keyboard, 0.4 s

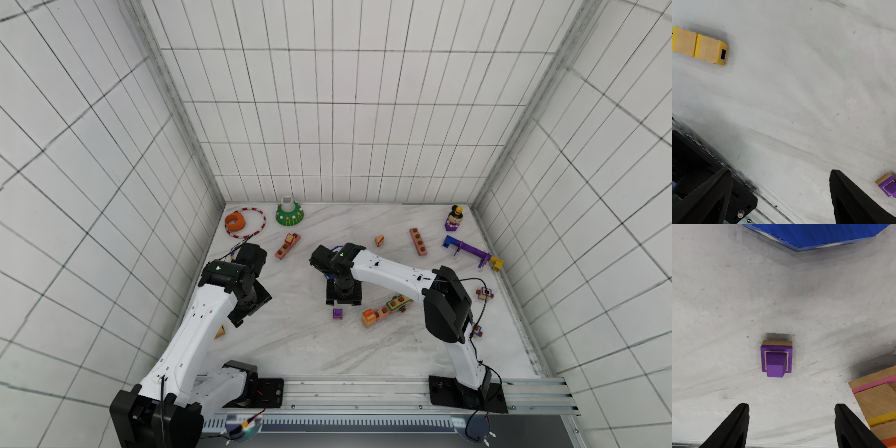R 24 806 364, -2 100 -1, 100 2 -1, 55. L -233 716 305, -13 98 16, 70 -2 71, 62. Camera 893, 0 76 65, 100 0 0

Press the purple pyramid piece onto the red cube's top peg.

R> a6 f13 s3 l1 L> a5 r2 s1 q1
